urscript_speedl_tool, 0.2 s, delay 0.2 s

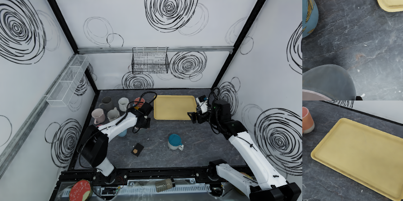R 270 614 437, -38 55 75, 89 1 45, 95. L -43 762 426, 12 94 32, 99 -8 -14, 11. Camera 875, 0 76 65, 100 0 0

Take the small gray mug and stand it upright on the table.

speedl(in_tool([-0.003, -0.003, -0.001, -0.02, 0.01, 0.01]), a=5) # right
rq_move(0) # right
speedl(in_tool([-0.010, 0.000, 0.025, 0.02, -0.02, 0.01]), a=5) # left
rq_move(255) # left
